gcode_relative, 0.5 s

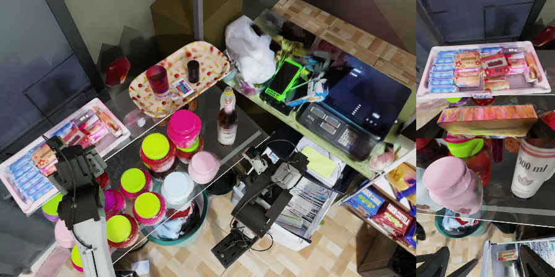R 163 -358 163, 75 17 -63, 16 -98 -8, 83. L 419 84 431, 80 -1 -61, 0 -100 2, 84. Camera -69 16 1231, 35 -29 -89, -64 -77 0

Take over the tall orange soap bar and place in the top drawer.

T1 G91 G1 X10.1 Y27.0 Z51.1 A0.1 B-0.6 C2.5 S76.9
T2 G91 G1 X-19.1 Y-30.6 Z2.9 A-3.6 B2.0 C-8.1 S43.3
